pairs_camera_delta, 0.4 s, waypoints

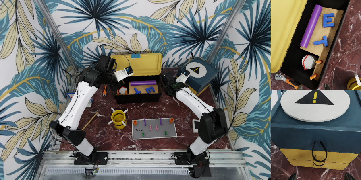R 308 -38 931, 64 -23 73, 69 58 -43, 56. L -76 -47 805, 43 5 90, 40 88 -24, 23. Camera 974, -2 -56 -83

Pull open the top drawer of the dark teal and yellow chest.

R: position x=+8 y=-10 z=+19 rotation rx=+1.2 ry=-0.9 rz=-0.7 grip=-1 | L: rotation rx=-0.1 ry=+0.0 rz=+0.0 grip=+1
